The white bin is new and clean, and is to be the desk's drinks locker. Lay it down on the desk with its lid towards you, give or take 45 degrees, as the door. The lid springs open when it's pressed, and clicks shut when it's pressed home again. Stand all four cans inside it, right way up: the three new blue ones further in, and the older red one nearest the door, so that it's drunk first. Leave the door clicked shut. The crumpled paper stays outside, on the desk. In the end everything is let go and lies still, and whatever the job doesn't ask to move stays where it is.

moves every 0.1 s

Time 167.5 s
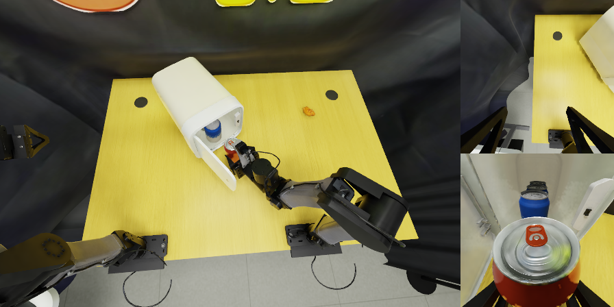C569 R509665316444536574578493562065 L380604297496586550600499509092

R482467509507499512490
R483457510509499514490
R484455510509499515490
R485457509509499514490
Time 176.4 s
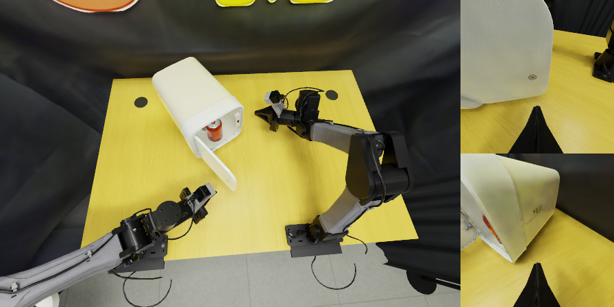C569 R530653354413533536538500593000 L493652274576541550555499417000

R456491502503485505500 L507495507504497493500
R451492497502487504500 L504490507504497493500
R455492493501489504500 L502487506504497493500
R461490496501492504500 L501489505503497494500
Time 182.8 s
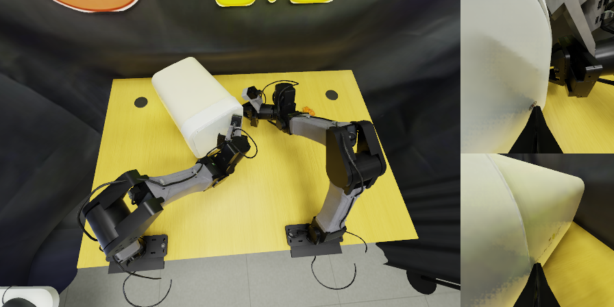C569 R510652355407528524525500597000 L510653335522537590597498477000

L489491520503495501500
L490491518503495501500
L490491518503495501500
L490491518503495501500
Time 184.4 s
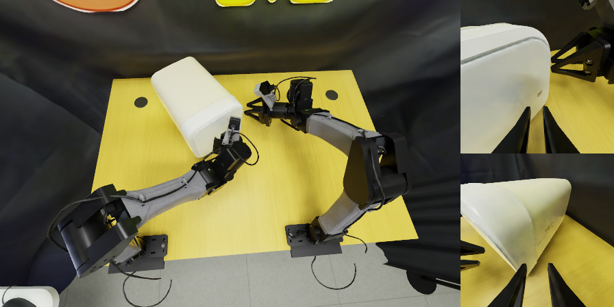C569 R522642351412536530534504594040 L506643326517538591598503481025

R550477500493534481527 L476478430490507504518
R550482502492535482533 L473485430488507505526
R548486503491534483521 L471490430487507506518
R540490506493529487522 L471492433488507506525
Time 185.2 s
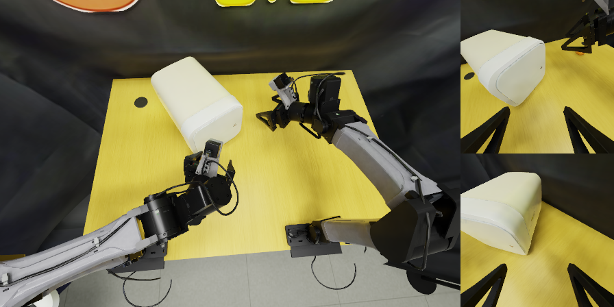C569 R535630344434554552563504577091 L493625294526549583595502469086

R514493518504510497500 L487491462494504500508
R514492519504509497500 L493492473496503498500
R513491519505509497500 L496493481497502498500
R512491518505508497500 L497497486498502498500
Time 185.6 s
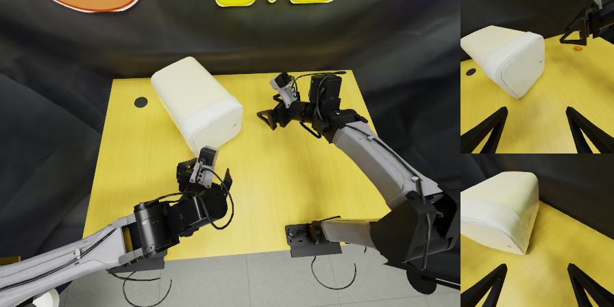C569 R537629345436555554566503575091 L491624289527552581595502468091

R510494514504506498500 L498497487498502498500
R507497510503504499500 L499496487499502498500
R504498507502502499500 L499496487499502498500
R502498506 L500496490
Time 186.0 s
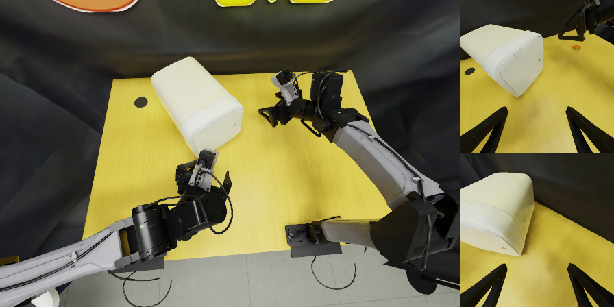C569 R538628347439555558569500572091 L491623287528552580594501466091

R501499505 L499497494
R501502503 L499499498
R501503502
R501504501
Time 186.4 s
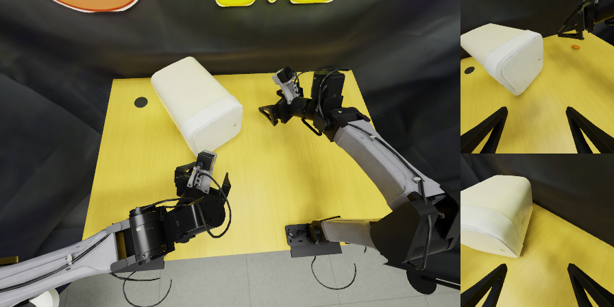C569 R538627348440554559569499572091 L490623286529553580594500466091

R500504500
R499504500
R499503500
R499502500
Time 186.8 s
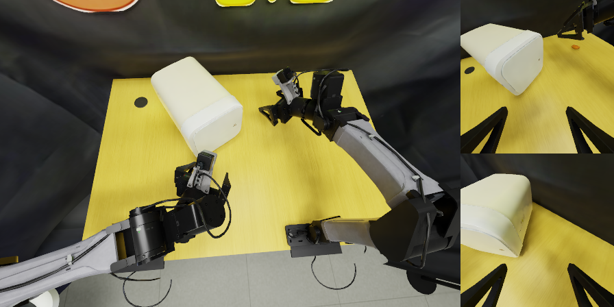C569 R538628348440554559570499572091 L490623286529553580594500466091

hold
hold
hold
hold
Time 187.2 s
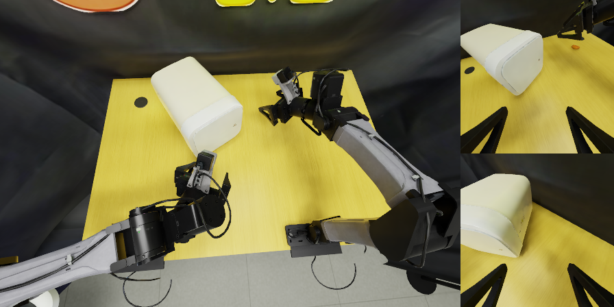C569 R538628348440554559570499572091 L490623286529552580594500466091

hold
hold
hold
hold
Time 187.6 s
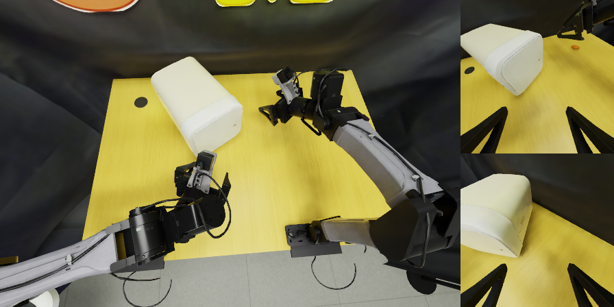C569 R538628348440554559570499572091 L490623286529552580594500466091

hold
hold
hold
hold
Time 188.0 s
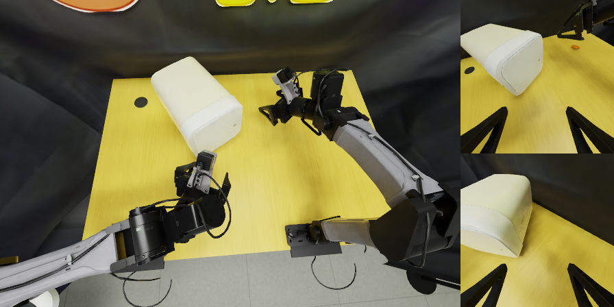C569 R538628348440554559569499572091 L490623286529552580594500466091

done
